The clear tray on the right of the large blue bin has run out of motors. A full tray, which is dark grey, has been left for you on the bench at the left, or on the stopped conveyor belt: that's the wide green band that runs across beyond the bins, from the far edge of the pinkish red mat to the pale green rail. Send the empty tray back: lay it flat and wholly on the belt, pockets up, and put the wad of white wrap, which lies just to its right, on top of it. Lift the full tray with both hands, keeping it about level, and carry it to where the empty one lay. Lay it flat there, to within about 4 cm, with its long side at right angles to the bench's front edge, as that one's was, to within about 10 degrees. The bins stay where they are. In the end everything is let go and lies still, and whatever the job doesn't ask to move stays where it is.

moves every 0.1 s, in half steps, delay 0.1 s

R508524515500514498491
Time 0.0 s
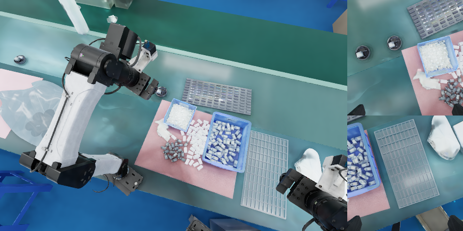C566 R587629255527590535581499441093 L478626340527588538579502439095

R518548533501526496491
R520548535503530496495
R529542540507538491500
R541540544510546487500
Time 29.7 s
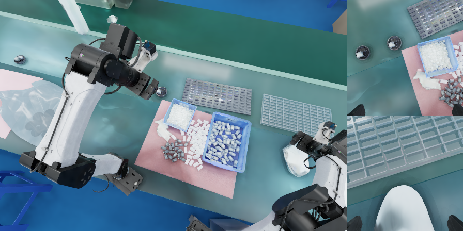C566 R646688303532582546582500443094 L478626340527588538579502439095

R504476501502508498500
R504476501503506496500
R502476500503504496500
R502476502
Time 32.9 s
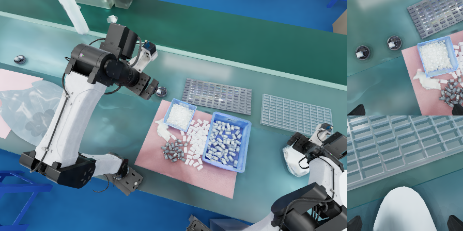C566 R646692303537579548581498441094 L478626340527588538579502439095

R491560489495500507500
R491556489495500507500
R493552489495500507500
R493550491495500507500
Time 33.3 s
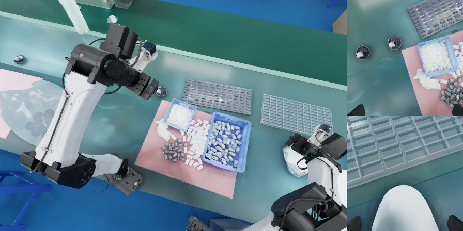C566 R646694303537579548581498441094 L478626340527588538579502439095

R493548491495500507500
R493548491495500507500
R491550489495500507500
R491546491495500507500
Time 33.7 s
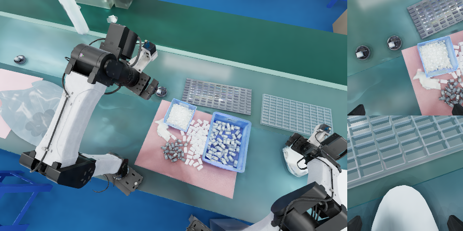C566 R646696303537580548581498441094 L478626340527588538579502439095

R493536493495500507500
R496516497
R496508497
R496506499
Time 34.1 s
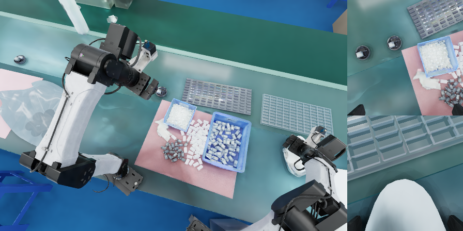C566 R646699302536581547581498441094 L478626340527588538579502439095

R496504499
R496504499
R496504499
R496504499
R496504499
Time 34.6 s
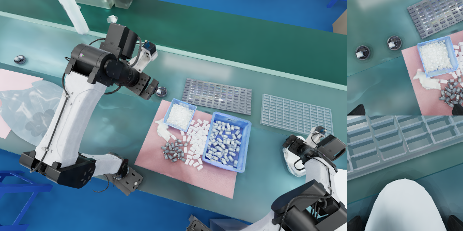C566 R645699302536581546581499441094 L478626340527588538579502439095

R496504497
R496504497
R498504498
R496504499
R496502499
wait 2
R498502498500500500495
R498502498500500500495
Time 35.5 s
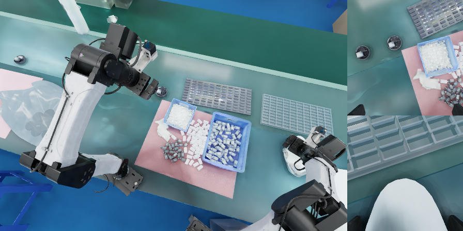C566 R645699302535581547581499441091 L478626340527588538579502439095

R498502498500500500490
R500502498498500500490
R500502498498500500490
R502502498498502498490
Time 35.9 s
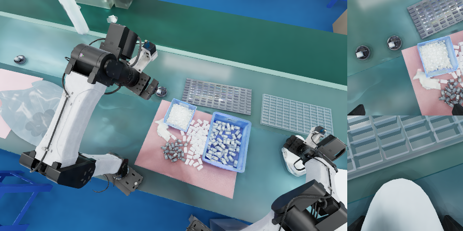C566 R645699302534581547581500441082 L478626340527588538579502439095

R504502497498502498490
R504502497498502498495
R504502497498502498495
R502500498498500498495
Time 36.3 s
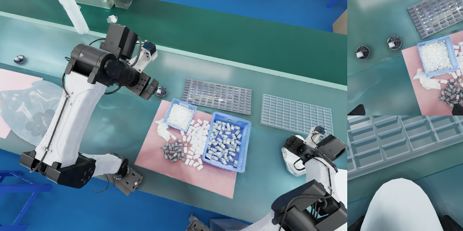C566 R645699302534581547581500441082 L478626340527588538579502439095

R502500498498502498505
R503500496
R503500496
R504500497
R504500497
R503502496
R503502496
R503500496
R503502496
R503500496
R503502496
R503502496
R502458502
R501416508
R500380528503500496500
R499348556511498493500
R500360561517496490500
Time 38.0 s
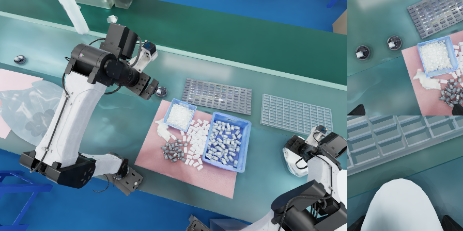C566 R645694302534584541580497439081 L478626340527588538579502439095

R496382578524496489500
R493410584526496489500
R499412597528498486500
R503420613533498482500
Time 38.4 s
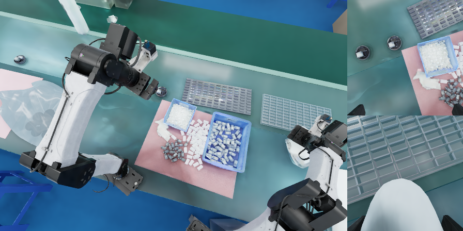C566 R643685312537581546580497440081 L478626340527588538579502439095

R504434620533498482500
R507442618535498482500
R509446616537498481500
R511444616539498477500
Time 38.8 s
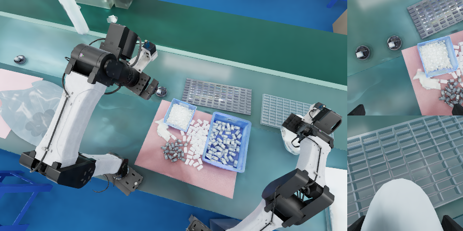C566 R642687326540576551580497440081 L478626340527588538579502439095

R513440619542498475500
R511444618542498475500
R510448608541498477500
R512448596539496479500
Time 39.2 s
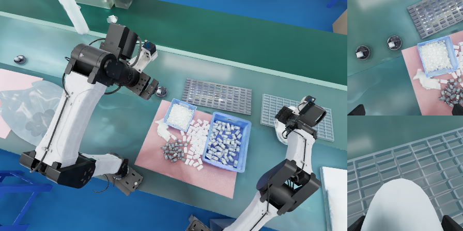C566 R641692340545569557580497440081 L478626340527588538579502439095

R513442584537496481500
R513436570535496482500
R506444563530496486500
R500450559528494488505
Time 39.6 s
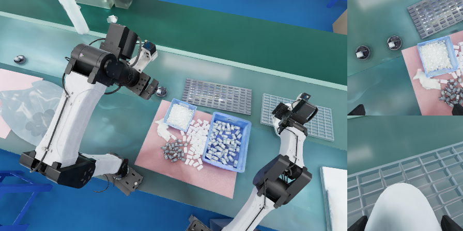C566 R643693345550563560579496439078 L478626340527588538579502439095

R498454558526494489500
R495462552523492493505
R494470546519492494505
R491476541517492496500
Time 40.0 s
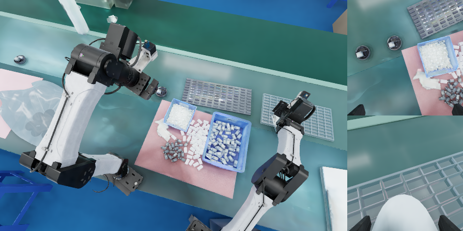C566 R644693347553559561578495438072 L478626340527588538579502439095

R488480543516490498505
R486486543516490500500
R487486539514490500505
R483488534514490502505
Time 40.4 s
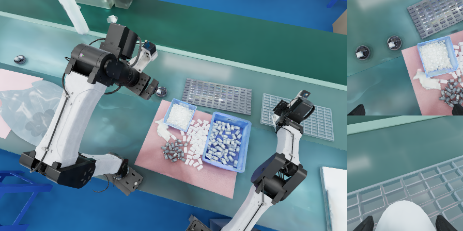C566 R645692349554557562578495437067 L478626340527588538579502439095

R482488532512490502500
R482486532512490502505
R482486532512490502500
R482488532512490502505
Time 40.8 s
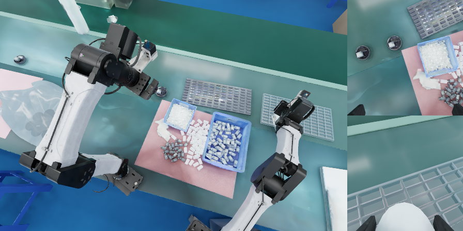C566 R645692349554556562577495437062 L478626340527588538579502439095

R482488530510490503505
R480492526508490503500
R481494520506490503505
R482494514504492503500
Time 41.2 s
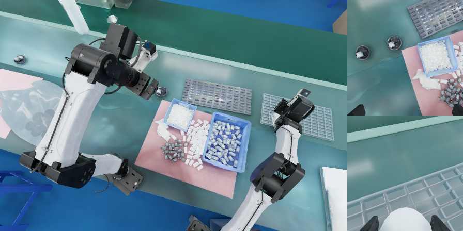C566 R645691352553554565579498438056 L478626340527588538579502439095

R487496508502494502505
R494498501500498500505
R501500496
R503500494498502500505
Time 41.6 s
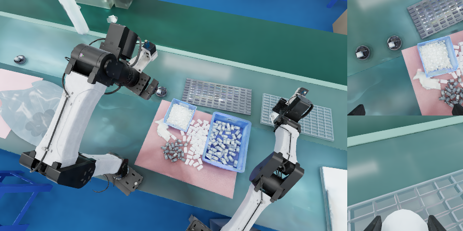C566 R642691354550554568581500441051 L478626340527588538579502439095

R505500493
R507500491498502500505
R507500493498502500505
R507500493
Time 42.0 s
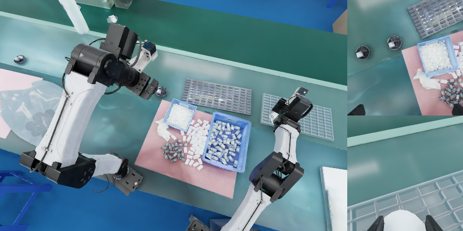C566 R642691354550554568581500441044 L478626340527588538579502439095

R507500493498502500505
R505500493
R505500493498502500505
R505500495498502500505
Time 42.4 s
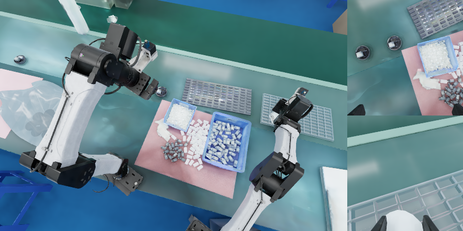C566 R642691354550553568581500441039 L478626340527588538579502439095

R505500495
R503500494496502499505
R503500494
R501500494498502500505
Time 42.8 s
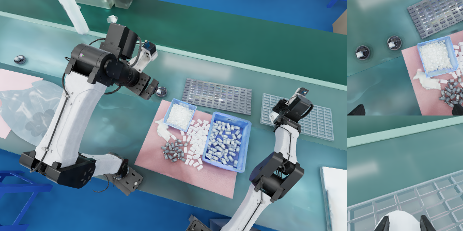C566 R643691354550553568580500441033 L478626340527588538579502439095

R501500496498502500505
hold
R499500496498500502505
hold
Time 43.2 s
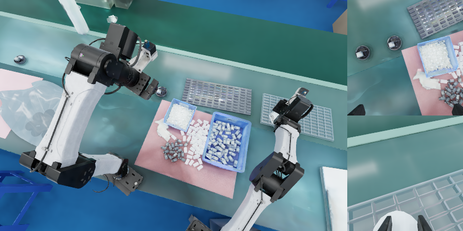C566 R643691353551553568580499440028 L478626340527588538579502439095

R498500498498500502505
R498502498498500502505
hold
R498502498498500502505
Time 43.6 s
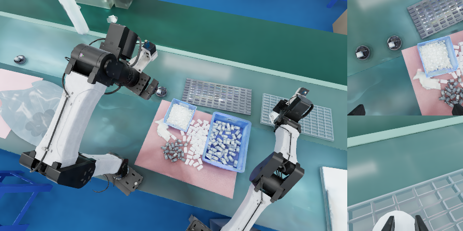C566 R643691353551553567580499440022 L478626340527588538579502439095

hold
R498502500500500500505
R500502500500500500505
hold
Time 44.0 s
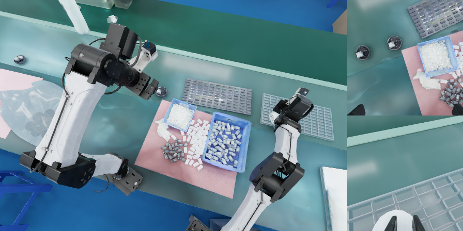C566 R643691353551554567580499440016 L478626340527588538579502439095

R500504500500500500505
hold
R500504500500500500505
R500504500500500500505
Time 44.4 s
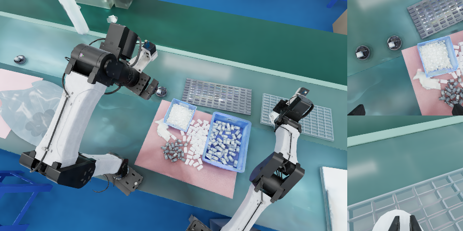C566 R643691353551554567580499440012 L478626340527588538579502439095

hold
R500504500500500500540
R500504500500500500540
R502506498500500500540
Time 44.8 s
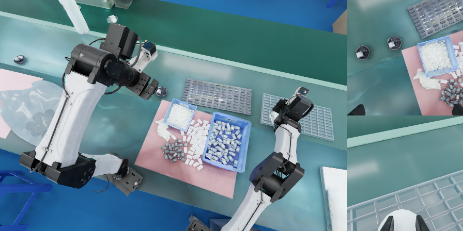C566 R640691355549554568582499442048 L478626340527588538579502439095

R511502493500502500540
R513502492500504500538
R524502485498508498519
R531502480498508498505
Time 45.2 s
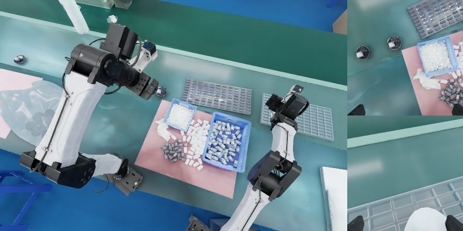C566 R639691355547555569583500443093 L478626340527588538579502439095

R527502481498508498500
R514494498
R498490512
R489488519506496497500
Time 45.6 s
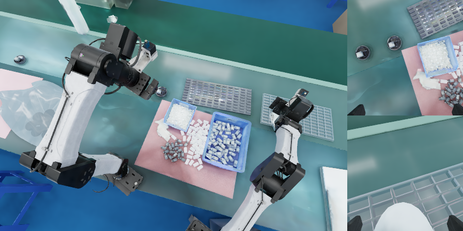C566 R643693351550557565580498440093 L478626340527588538579502439095

R489486521506496497500
R489486521506496497500
R491486519506496497500
R496486516506496497500
R496484516506496497500
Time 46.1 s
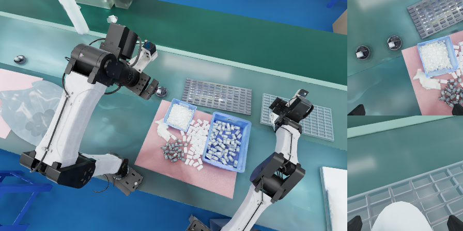C566 R643693352551556565580498440094 L478626340527588538579502439095

R494484513506496497500
R494488511504498499500
R495490507
R497494504
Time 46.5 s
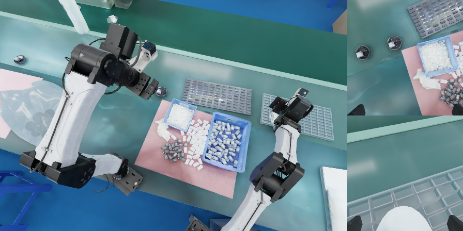C566 R643692353551555567580498440094 L478626340527588538579502439095

R500496500
R502496498
R502496498
R502496498
R502496498
R502496498
hold
R500478498 L520516515501496496500
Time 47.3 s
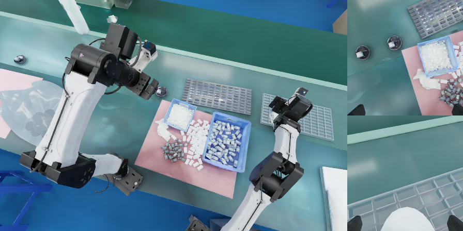C566 R642691353551554567580499440094 L478626340527588538579502439095

R500462498 L541534530503494490500
R500452498 L549542539504492488500
R487432492500496500500 L556544550506488487500
R474422484500494502500 L561538560510486483500
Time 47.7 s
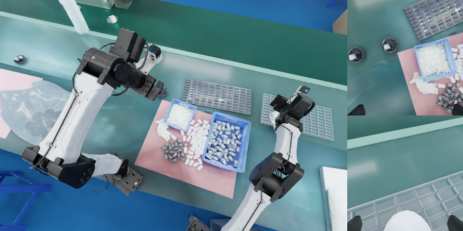C566 R642688353550555567580499441094 L485634343530587538580498441095

R467416477498494502500 L559538558510486483500
R450408481499486504500 L561540560510484483500
R433408491499476504500 L564538563513484481500
R424428496497472508500 L561536560512486483500
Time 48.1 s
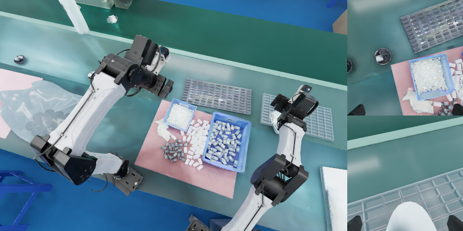C566 R637680351544558569584502445094 L494642349534584541583494444095

R415452499495468509500 L560538562512484483500
R409470498491466511500 L562540565512484483500
R414480493491466511500 L559536560510486483500
R416478493491466511500 L561540560510486483500
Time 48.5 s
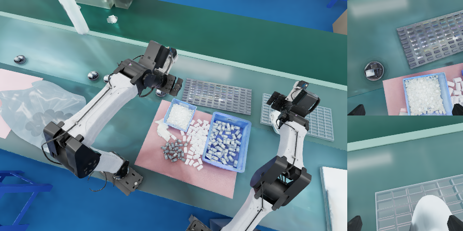C566 R626680352530563572590506457094 L503649357537581545585490448095

R416474493493464509500 L561540560511484481500
R420468494495466509500 L557540556510486483500
R418470493495464509500 L557544556510486483500
R416474491492464511500 L559546558512486483500
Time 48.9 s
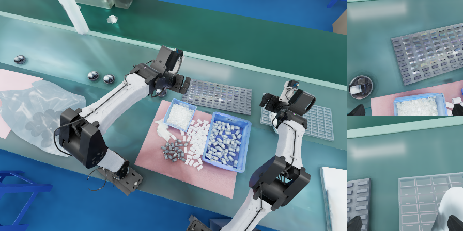C566 R616681352515567573595511470094 L511657363540578548587485453095

R422476492492466511500 L555542554512488485500
R422478494494464511500 L554548553510488485500
R422480498494464511500 L550552553510488485500
R426488496494466511500 L546552550510488487500
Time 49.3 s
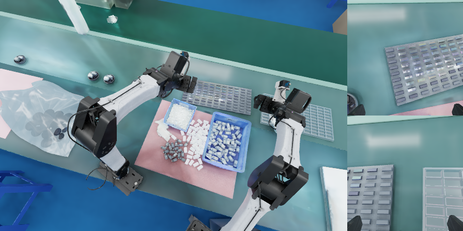C566 R608681352502570572597516482094 L518665369542575551588482455095

R432518499489470511500 L540562546509490489500
R439548502484476512500 L537562543509492491500
R447570501480480512500 L531560540507494493500
R459570493480486512500 L522540531507494495500
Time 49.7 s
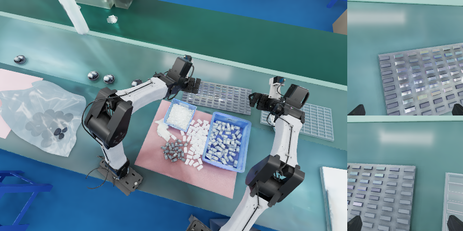C566 R600684355491572569598520493094 L523677375542573553588479458095

R470550486483490508500 L519532527507496495500
R481520487491492505500 L515526522507496495500
R487500492496494501500 L514532520506498497500
R489498494498494502500 L510538515
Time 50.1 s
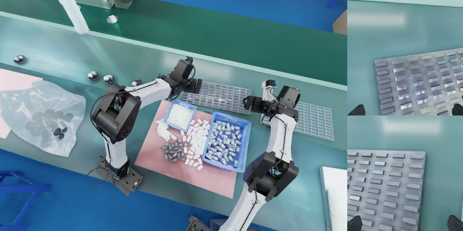C566 R598688354488575566597522493094 L525680377544571555588478458095

R489504492498494502500 L508536513
R489504492498494502500 L507530511
R491504495498494502500 L507526511
R491504495 L505526511
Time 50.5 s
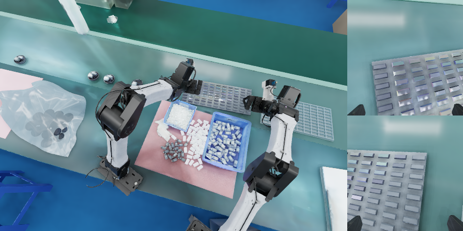C566 R597688354487575565597522495094 L526684379544571555588478458095

R495504495 L505528509
L503526508
L501520506
L501516504
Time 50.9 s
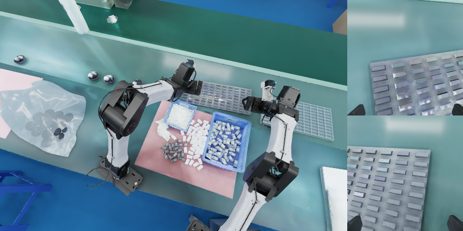C566 R597688353485575564597523496094 L527686379544571555588478458095

L499514504
L499514504
L500516502
L498514502
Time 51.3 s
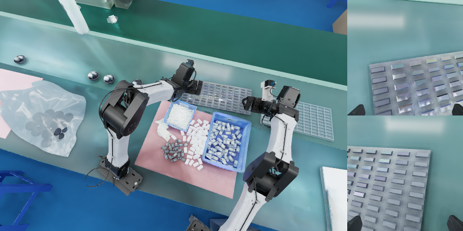C566 R597688353485575564597523496094 L527686380544570556588478458095

L498510500
hold
hold
hold
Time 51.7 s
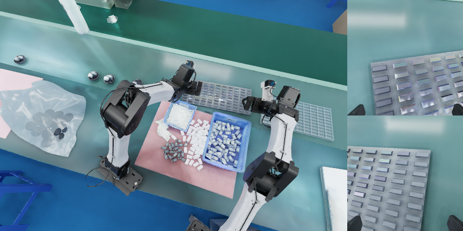C566 R597688353485575564597523496094 L526687380543570556589479459095

hold
hold
R483514506499500508500 L496512499497502494500
R471524508500498514500 L494524499494504487500
R464528511500498518500 L492526501492504485500
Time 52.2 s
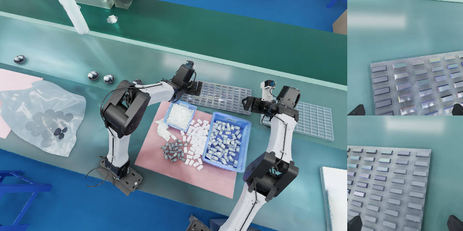C566 R595689354483575564597525496094 L526690379544570555588477458095

R470536510500498514500 L498528502494504487500
R481536510501500510500 L503522506497502490500
R491534507 L507514505499502492500
R497530506 L508512503499502494500
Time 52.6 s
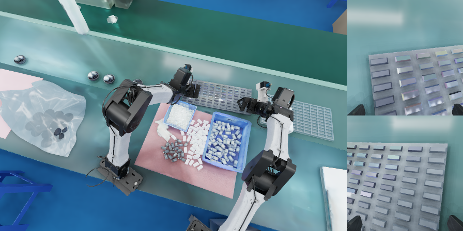C566 R592693354479574564596529497094 L526694379546570554587474459095

R499526508 L506512503499502494500
R497526506 L506510501499502494500
R497528506 L504514501
R495528505 L502516498
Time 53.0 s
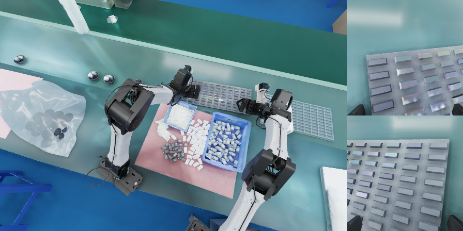C566 R592695354479574564595530497094 L526695380547569555587473458095

R497526506 L502518498
R495526505 L501524494
R496526503 L499524492494502499500
R496524501 L497524492492502501500
